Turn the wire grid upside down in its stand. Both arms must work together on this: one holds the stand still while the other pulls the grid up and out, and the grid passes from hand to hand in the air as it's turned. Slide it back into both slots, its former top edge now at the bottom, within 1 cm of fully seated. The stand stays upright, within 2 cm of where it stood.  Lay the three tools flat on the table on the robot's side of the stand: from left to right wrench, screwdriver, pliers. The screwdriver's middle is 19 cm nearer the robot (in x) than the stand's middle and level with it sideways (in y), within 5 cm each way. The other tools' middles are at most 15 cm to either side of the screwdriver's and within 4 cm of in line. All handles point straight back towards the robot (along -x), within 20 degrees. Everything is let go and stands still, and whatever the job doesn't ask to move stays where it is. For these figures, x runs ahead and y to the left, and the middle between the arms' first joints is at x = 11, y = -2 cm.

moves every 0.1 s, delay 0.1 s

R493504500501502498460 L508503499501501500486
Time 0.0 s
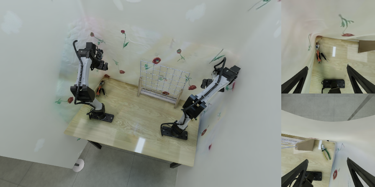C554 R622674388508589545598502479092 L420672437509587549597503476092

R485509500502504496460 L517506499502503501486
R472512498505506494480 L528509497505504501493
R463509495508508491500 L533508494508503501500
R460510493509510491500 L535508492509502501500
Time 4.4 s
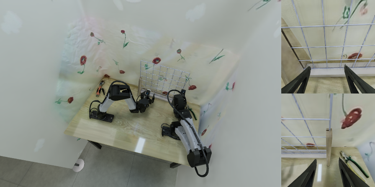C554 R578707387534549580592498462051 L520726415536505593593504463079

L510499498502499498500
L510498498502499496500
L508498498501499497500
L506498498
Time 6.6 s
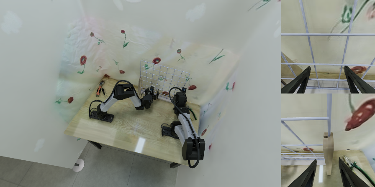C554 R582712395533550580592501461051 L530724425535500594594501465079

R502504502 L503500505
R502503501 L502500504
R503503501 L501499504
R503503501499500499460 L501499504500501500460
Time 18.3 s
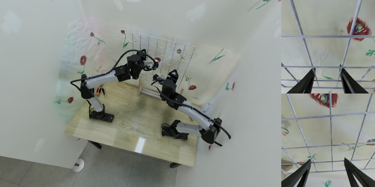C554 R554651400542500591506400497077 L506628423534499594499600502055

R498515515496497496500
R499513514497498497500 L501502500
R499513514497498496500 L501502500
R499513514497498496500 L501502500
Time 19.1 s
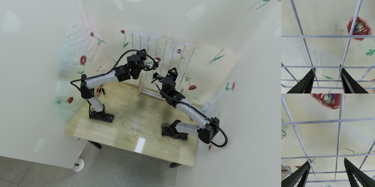C554 R554652405541501591505400498077 L506627423533499594499600501055

R498513506497498497500
R498513506497499497500
R498513505497499497460
R498510504497499497460
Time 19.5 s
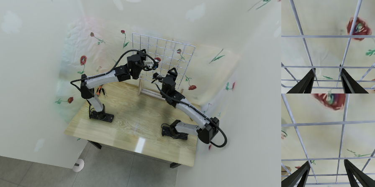C554 R554654406540502592503400500057 L506628423533499594499600501055

R499504502499500499460
R500503501499500499460
R500503501499500499460
R500503500499500499460
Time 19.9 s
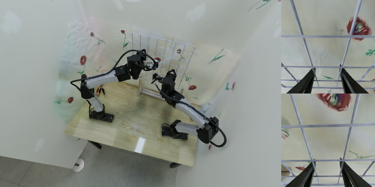C554 R554654406540502592503400500056 L506628424533499594499600501055

R500502500
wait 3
L501500500500500500524
L501500500500500500524
L501500500500500500520
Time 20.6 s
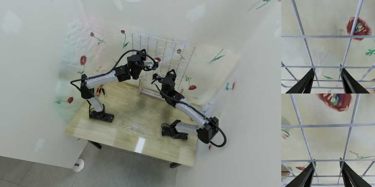C554 R554656406540503592502400502056 L506627423533499594500600501078

R500496500 L502501500
R500497500 L502501500
R500497500 L502501500
R500497500 L501501496
R500497500 L499501492
R500497500501500502490 L494502479
R500498500502500503490 L490502466
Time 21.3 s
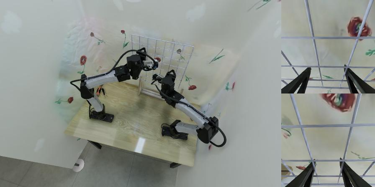C554 R554656406540503592502400502056 L506627422533499594500600501078

R501502501504500509490 L484510465497501499500
R502505501506500514490 L481518472494501496500
R501511502508501521490 L480532486489501491500
R498512502512501528490 L484544496485502488500
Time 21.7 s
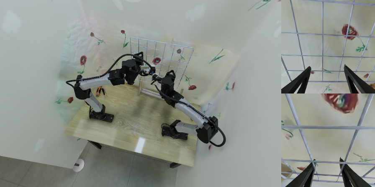C554 R553658407539504592504400503055 L501628411539500592504600498078

R494511502514501532490 L488551501483504485500
R491511502515501533490 L490552501482507483500
R489510502515502534490 L490552501481508482500
R487510502515502534490 L490552502480508483500
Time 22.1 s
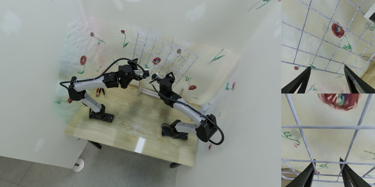C554 R552663409539505592526403495055 L495640409545508589519596481078

R487509501515502534490 L492553502480509484500
R487508501515503534490 L493555501480509485500
R487506501515504533490 L494554500480510484500
R486505501515504533490 L494553500480510484500
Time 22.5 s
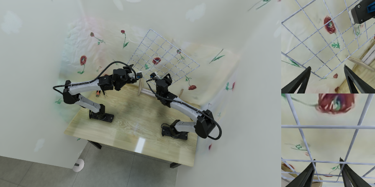C554 R546668411537506593550414485055 L489654410555515582535585461078

R487504503515504533490 L498554501479511485500
R487502505514504533490 L502555501479511486500
R488500508514504532490 L507556501479512486500
R487495510515503533490 L509557501479512487500
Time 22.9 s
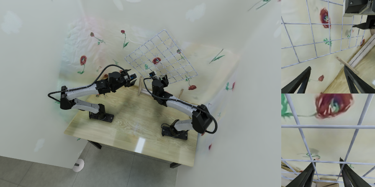C554 R541672414538507592569431477055 L486667412566517574547568443078

R486487512517503534490 L510558502479513487500
R485481513517503535490 L510558501479513487500
R485477514517503535490 L510559500478514488500
R485476514517503534490 L509559499477514488500
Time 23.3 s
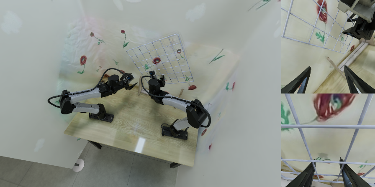C554 R536675420538508592584455469055 L487681415577513562552543426078

R486480513516503532490 L509560500477513489500
R488484511514503528490 L508560499478513492500
R491485507512503523490 L506553497481511495500
R493485504511503519490 L504546497483509497500
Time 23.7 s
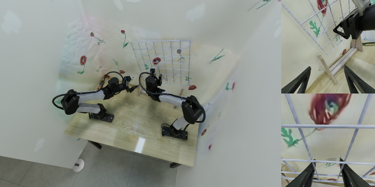C554 R533675423538508592590476465055 L489691416585509552549524416078

R495484503510502516490 L502541498485507497500
R496484502509502513490 L501539500486505498500
R496484501507502511490 L500538500487504500500
R496484500506502510490 L499535500489503501500
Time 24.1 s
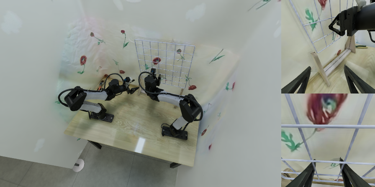C554 R531676425538508592592488463055 L491698416590506544543510410078

R497484500506502509490 L498531500491502502500
R497484499506502508490 L497531501491501502500
R497484499506502507490 L496530501491501502500
R497484499506502506490 L496531502491501502500
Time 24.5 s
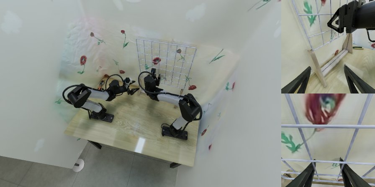C554 R531676425538508592592491463055 L492701416591505541540505409078

R497484499505502506490 L496529501492501503500
R498485498504502505490 L496526501493500504500
R498484498504502505490 L496523500494499505500
R499487498504501504490 L495520501496498504500
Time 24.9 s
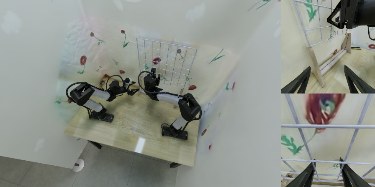C554 R531675426538507592592494462055 L492703416592505538538500408078

R500492498502501502490 L495520502496498504500
R501496498 L495520502496498505500
R501496499 L496516502497498504500
R501497499 L497509501498499503500
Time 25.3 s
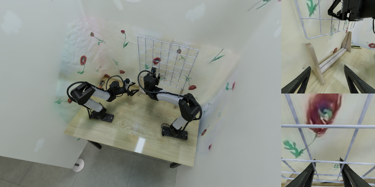C554 R530673425539506592592497461055 L491706416592507539539499408078

R500497499 L498507502
R500497499 L499503502
R500497499
R501498500
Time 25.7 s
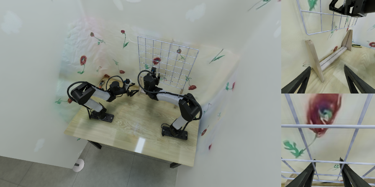C554 R530673425539506592592497461055 L491708416592510539539498408078

R501498500
R501498500
R501498500
hold
hold
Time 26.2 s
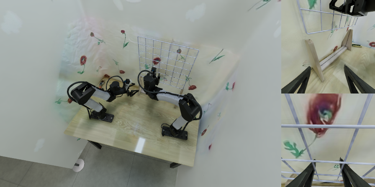C554 R530673425539506592592497461055 L491708416592510539539498408078

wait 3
R501501501
R502502502499499501490
R503505504497498502490
R502505506497498503490
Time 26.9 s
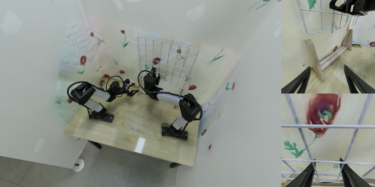C554 R530673425538508592592495462055 L491708416592510539539498408078

R503502506499498504490
R503502506499499505490
R504504506498498504490
R504503506499499505490
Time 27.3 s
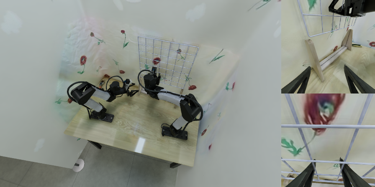C554 R531675426537511592593495464055 L491708416592510539539498408078

R503502505500499505490
R503501504500499504490
R503500503500500503490
R503499502
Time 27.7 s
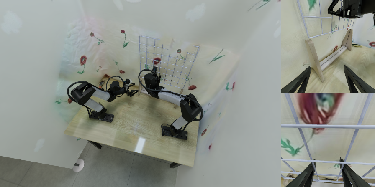C554 R532676428535514593594496466055 L491708416592510539539498408078

R502498502
R502499502
R503499501
R502500501
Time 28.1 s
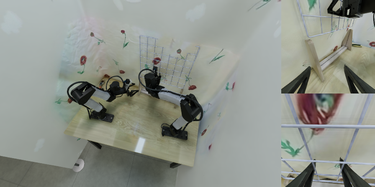C554 R532676428535514593594498465055 L491708416592510539539498408078

hold
hold
hold
hold
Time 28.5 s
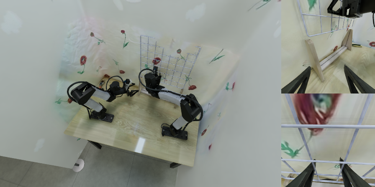C554 R532676428535514593594499465055 L491708416592510539539498408078

hold
R501502501
R502503501
R502505502500501499490
R501507502
R500511502499500497490
R499515502497500495490
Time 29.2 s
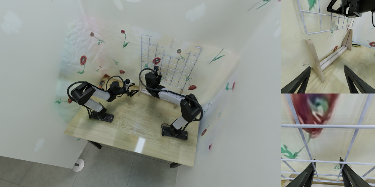C554 R533674429535513593593501464055 L491708416592510539539498408078

R499520501496500494490
R498523501495500494490
R498526502495500494490
R498529502495500495490
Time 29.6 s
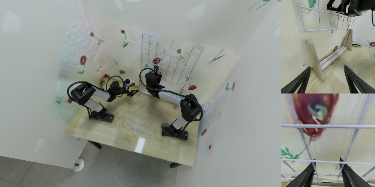C554 R533674429535512593593503464055 L491708416592510539539498408078

R499530501495500495490
R501532500495500495490
R501533499495499496490
R501533499495499496490
